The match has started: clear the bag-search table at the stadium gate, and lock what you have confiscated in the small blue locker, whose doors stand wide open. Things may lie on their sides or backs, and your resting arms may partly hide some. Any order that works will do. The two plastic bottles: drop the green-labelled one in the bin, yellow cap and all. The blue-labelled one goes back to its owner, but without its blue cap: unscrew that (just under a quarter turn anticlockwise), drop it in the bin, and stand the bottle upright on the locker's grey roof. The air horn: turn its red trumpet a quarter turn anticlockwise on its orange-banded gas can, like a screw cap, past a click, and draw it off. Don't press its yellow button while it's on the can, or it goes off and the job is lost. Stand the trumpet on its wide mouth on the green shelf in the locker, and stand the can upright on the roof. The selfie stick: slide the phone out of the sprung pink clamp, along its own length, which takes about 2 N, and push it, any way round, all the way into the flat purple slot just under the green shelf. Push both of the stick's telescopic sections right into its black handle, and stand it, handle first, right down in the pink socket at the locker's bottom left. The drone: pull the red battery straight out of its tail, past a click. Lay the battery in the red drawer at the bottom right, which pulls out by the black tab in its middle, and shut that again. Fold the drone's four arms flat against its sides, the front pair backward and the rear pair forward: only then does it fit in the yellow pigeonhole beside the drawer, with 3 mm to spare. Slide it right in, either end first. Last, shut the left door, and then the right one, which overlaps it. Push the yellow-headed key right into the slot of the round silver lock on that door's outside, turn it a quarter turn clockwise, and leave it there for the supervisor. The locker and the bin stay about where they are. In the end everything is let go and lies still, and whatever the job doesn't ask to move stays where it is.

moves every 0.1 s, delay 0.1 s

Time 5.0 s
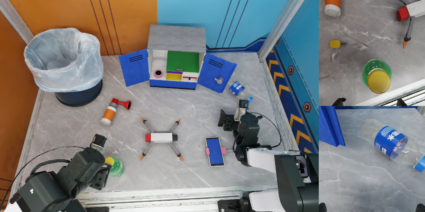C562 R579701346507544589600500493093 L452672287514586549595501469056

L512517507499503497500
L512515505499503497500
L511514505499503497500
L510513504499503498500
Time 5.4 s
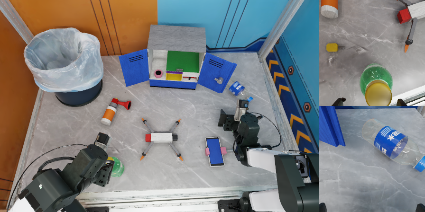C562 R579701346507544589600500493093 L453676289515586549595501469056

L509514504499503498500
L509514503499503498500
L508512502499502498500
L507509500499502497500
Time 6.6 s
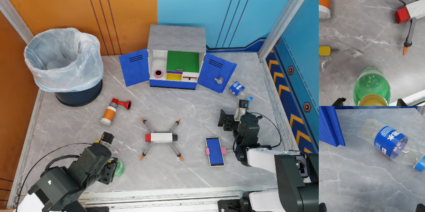C562 R579701346507544589600500493093 L455680291517586548595499467056

hold
hold
L500500500500500500460
L499500500499500500460
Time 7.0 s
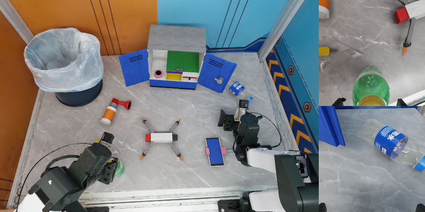C562 R579701346507544589600500493093 L456680291518586548594499467047

L499500500499500500463
L500500500500500500471
L500499500500500501471
L500500500500500501471
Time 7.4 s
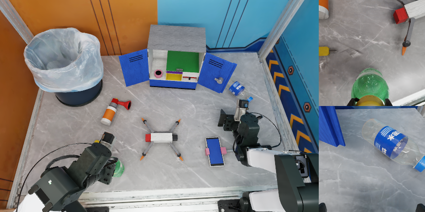C562 R579701346507544589600500493093 L456680291518586548594499467030

hold
hold
hold
hold
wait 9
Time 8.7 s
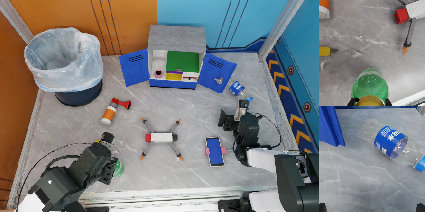C562 R579701346507544589600500493093 L455680291517586548594499467030

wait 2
R501480500499499500500 L500476500
R501459500498498499500 L499453500
R505454503495495498500 L497443506
R509461506492492497500 L492449509
R511488502484490497500 L487463508497501502490
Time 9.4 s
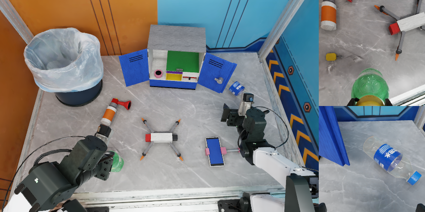C562 R580688349506542591600499494093 L456665293519584551595498468030

R505509495483491498500 L491481502496503502490
R507510499483489497500 L493481506503502500490
R513508505483486496500 L491478510509499497490
R515502509486488497500 L491475513511498496490
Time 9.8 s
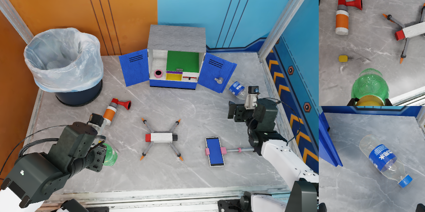C562 R585686350502554584600495501093 L452658297515585551596501471030

R513500509487487497500 L491466519514497495490
R508502506486486497500 L491462525516498495490
R510502508485485497500 L490458531517497495490
R509502504489489498500 L495467525514499495490
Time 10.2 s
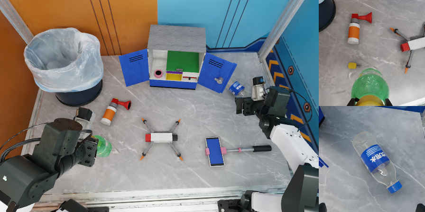C562 R591685355497564577599492511093 L447649301513578561597502477030

R508503503488489499500 L497466525514501495490
R507503502487488499500 L497465527514501495490
R512500508486487499500 L494458532516500494490
R509500504489489499500 L498463527515502495490
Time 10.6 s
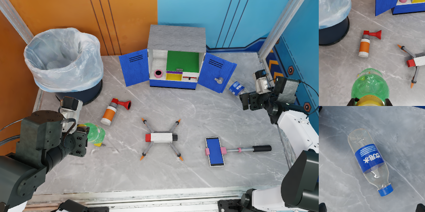C562 R596684359492571570597490520093 L442641307511571569598502483030

R507503502488489499500 L498461527516502495490
R505506502486488499500 L497460528516502495490
R509505507485488499500 L494453532519500494490
R507505503488490500500 L497458527517501495490
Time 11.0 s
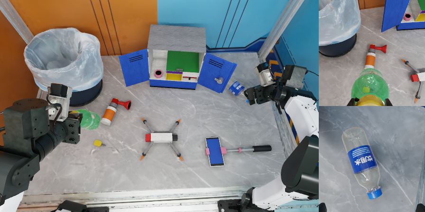C562 R601683364489578562595489530093 L438633314509565576599502487030

R502511502486489500500 L497459528519501495490
R497515504484488500500 L495457530520500495490
R496516510484487500500 L491454533522499494490
R491521507483487499500 L489453537522500495490
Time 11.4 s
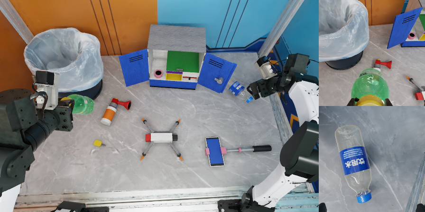C562 R604684370487584553591489539093 L433626321506556583600501492030

R485524502482487499500 L487454540521500497490
R481525501482487498500 L487455541519501498490
R481526500482488498500 L486460543518502499490
R483526499481488498500 L484464543518502499490
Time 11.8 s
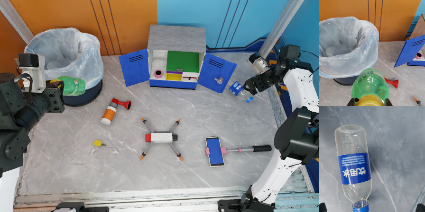C562 R602689376484590541586492551093 L427619332502546589600499498030

R484526498481489497500 L483468543517503499490
R488520493484491498500 L491470531516504500490
R491514485487494499500 L491469531517504500490
R494508482490497501500 L489469533518503501490
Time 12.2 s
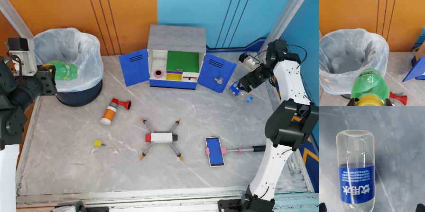C562 R598695381484594530580495559093 L419617343500541591600498501030

R497504486493498501500 L482470540518501501490
R497503489494499501500 L487473532516502501490
R497503490495499501500 L487474532516502501490
R498503492496499500500 L486471533517502502490
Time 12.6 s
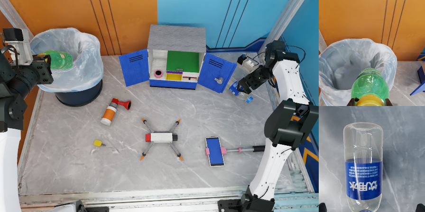C562 R597695378484595526580497561093 L413617353498537593600497504030

R499504494496499500500 L485471534517502502490
R499504496 L483477538515502502490
R499503498 L483480538514503502490
R499502499 L483479537514503502490
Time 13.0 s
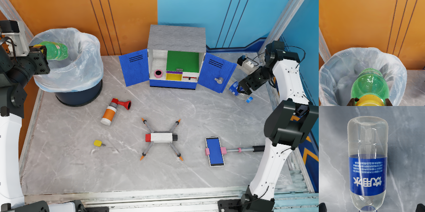C562 R597696377483596522579499561093 L407618363496532595600497506030

L486480534513503502490
L489479528512504503490
L495476518512504503490
L495475514512504503490
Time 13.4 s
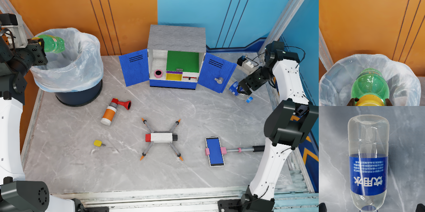C562 R597696377483596522579500561093 L401621373495531595600496507030

L496476513512504503490
L495477514511504503490
L495480514510503503490
L496480512510503503490
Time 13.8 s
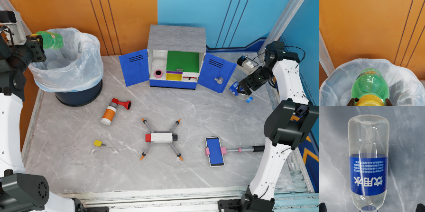C562 R597696377483596522579500561093 L400621376495529596600496507030

L497479511510504503490
L496478511510503503490
L496478511510503503490
L498479509510503503490
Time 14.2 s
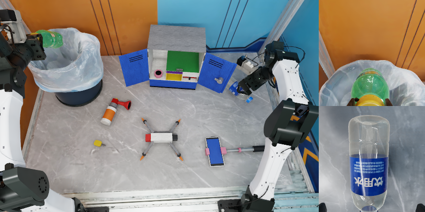C562 R597696377483596522579500561093 L398622379494529596600496507030

L499479506510504503490
L499478504510504503490
L499478504510504503540
L500479504509503503540
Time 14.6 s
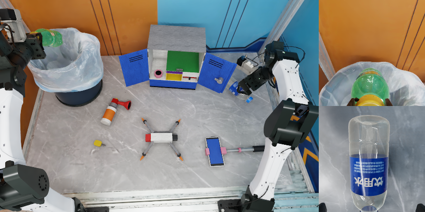C562 R597696377483596522579500561093 L398622380495528596600497507033

L501479504509503503534
L501482503507503502500
L500487502506502502500
L500492501503501501500
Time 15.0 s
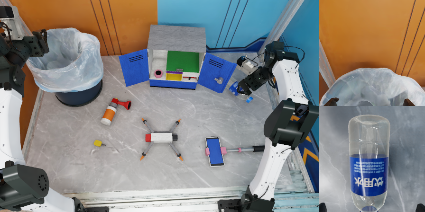C562 R597696377483596522579500561093 L398618381496522597600498504070

L500498501
hold
L500502500
L500502500
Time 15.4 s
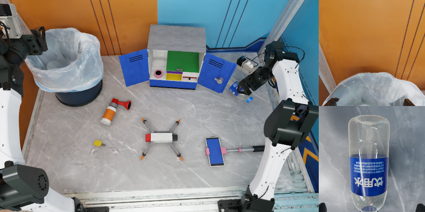C562 R597696377483596522579500561093 L398616381497520598600499503070

L500502500
L500502500
L500502500
L500502500
L500503499
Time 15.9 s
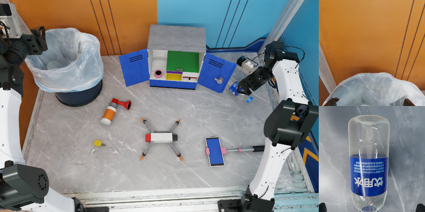C562 R597696377483596522579500561093 L398616381497519598600499503070

L500503499
L500503499
L500503499
L500502499
hold
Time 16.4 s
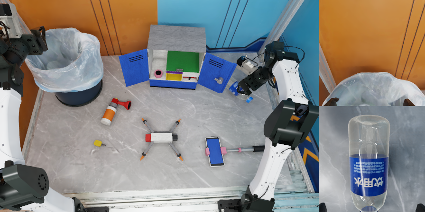C562 R597696377483596522579500561093 L398616381497520598600499503070

hold
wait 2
R498513501
R496523502
R495528503
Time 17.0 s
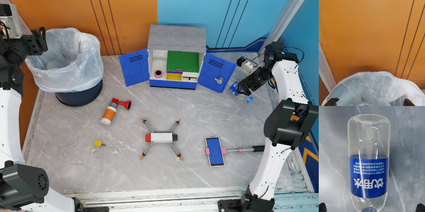C562 R597698376483596521579500561093 L398616381497520598600499503070

R497516506
R498511510504500500500
R499510510503501500500
R499513507
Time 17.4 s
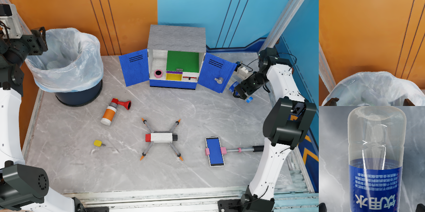C562 R595705376483596521578500562093 L398616381497521598600499503070

R498514506
R498513504
R498511504
R498510504
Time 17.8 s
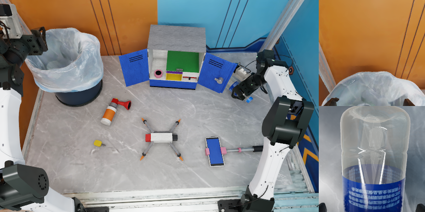C562 R595709378483596521578500563093 L398616381497521598600499503070

R498510504
R498509504
R499507502
R500504502
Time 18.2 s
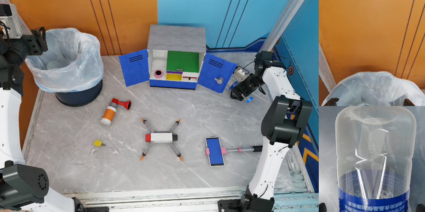C562 R594711378483596522578500563093 L398616381497521598600499503070

R500502501
hold
hold
hold
R500501500500501500460
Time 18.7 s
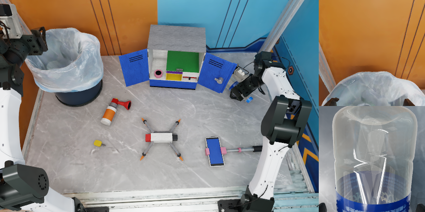C562 R594712379483596522578500562093 L398616381497521598600499503070

R500500500501500500460
R500500500501500500460
R500499500500500500460
R500499500500500500460
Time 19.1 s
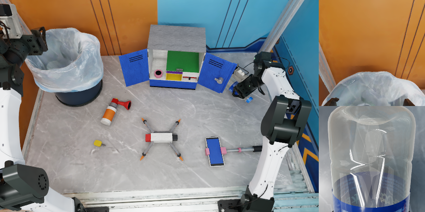C562 R594712379483596522579500562055 L398616381497521598600499503070

R500499500500500500460
R500499500500500500460
hold
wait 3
R500484499501501500490 L508503495503502504482
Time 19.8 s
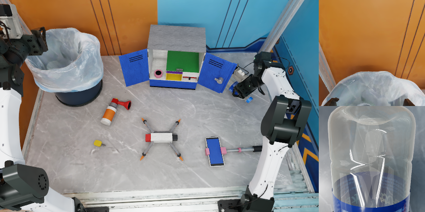C562 R594712379483596522579500562055 L398617381497521598600499503070

R499469497501503500490 L517507490505504509482
R499455496502504500490 L523506486507506513490
R499456498503504500490 L519491490509505511500
R499446496506507500490 L520482490513505513500
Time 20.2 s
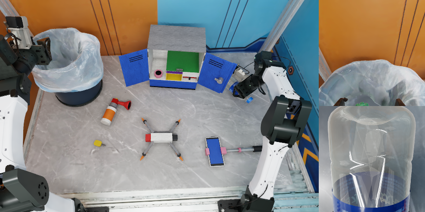C562 R594710378483596520580502560054 L402625378499524597600503500053

R498438492508510501490 L520483489514505514500
R497431488509513501490 L525492486513507516500
R498444490507510501490 L519489491511505513500
R498449488507511502490 L518489491511505513500
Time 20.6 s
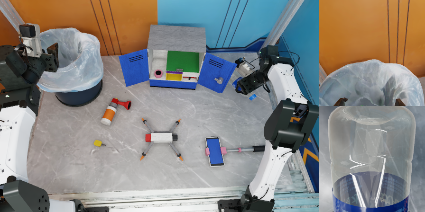C562 R593697376484595526585500552054 L409626374503517598599514494053

R497453485506512503490 L520489490512505514500
R496449481506515504490 L526495486512506516500
R498452486507511503490 L520491490511505512500
R498448487508512504490 L518490490511505513500
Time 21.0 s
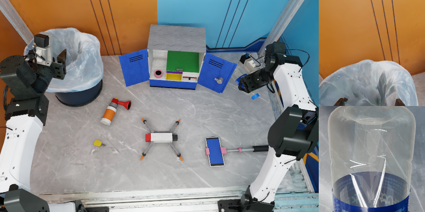C562 R593687372485594531591501542054 L416628370508512599596526489053

R497449484508513505490 L519490490512505513500
R496447481507514507490 L525496486512506515500
R496456484507511506490 L520494490510505512500
R496452485508511506490 L519492490511505512500
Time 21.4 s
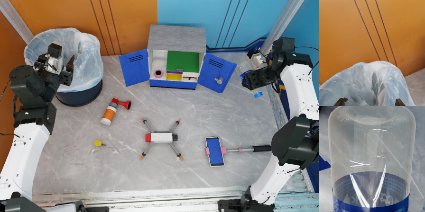C562 R592676368486592537595502531054 L422631367513508599592537485053

R496451484508512508490 L519492489512505513500
R495446480508514509490 L525497485512506515500
R497454484508510507490 L520495489510505512500
R492450485509511508490 L519493489510505512500
